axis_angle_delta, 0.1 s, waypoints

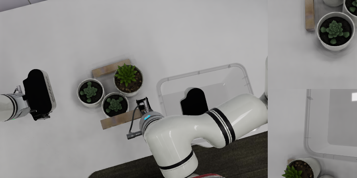R 277 -30 180, 36 2 -93, -93 -7 -36, 24. L 386 223 96, 23 -20 -95, -97 -7 -22, 57. Camera 152 25 986, 23 -6 -97, -23 -97 0

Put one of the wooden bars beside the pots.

right position: -0.2 0.3 -2.8; rotation: 0.17 -0.45 0.88 0.3; gripper: 0.0
left position: 0.0 -0.1 -0.1; gripper: 5.6
